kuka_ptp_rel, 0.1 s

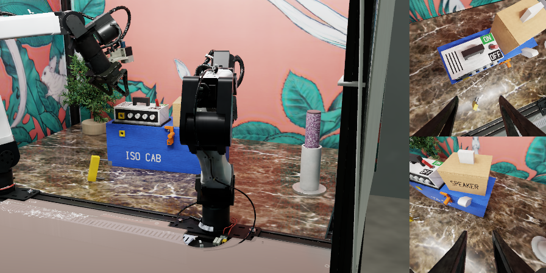R joints 14 40 40 -32 -9 -6, 250 -211 195, 74 34 -58, 42 -91 0, 41. L joints -47 80 85 -63 -10 -22, 266 92 247, 49 -23 -84, -35 -94 6, 69. Camera -973 -642 518, 90 34 -27, 35 -94 0

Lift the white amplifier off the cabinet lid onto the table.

R: GRIP(39.6)
L: PTP_REL {A1 0.03, A2 6.61, A3 9.05, A4 -3.20, A5 -1.98, A6 -3.93}
L: GRIP(75.2)
